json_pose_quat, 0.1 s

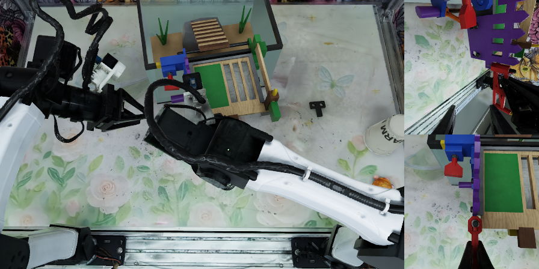R 241 23 238, 61 12 -78, 20 -98 0, 7. L 260 146 238, 5 -79 -61, -2 -61 79, 41. Camera -1 3 844, 34 2 -94, 1 -100 -2
{"right": {"position": [0.241, 0.023, 0.238], "rotation": [0.033, -0.940, -0.096, -0.327], "gripper": 0.007}, "left": {"position": [0.260, 0.146, 0.238], "rotation": [0.439, 0.898, 0.003, 0.029], "gripper": 0.041}}

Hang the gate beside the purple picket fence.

{"right": {"position": [0.242, 0.020, 0.238], "rotation": [0.047, -0.933, -0.151, -0.324], "gripper": 0.000}, "left": {"position": [0.260, 0.146, 0.237]}}
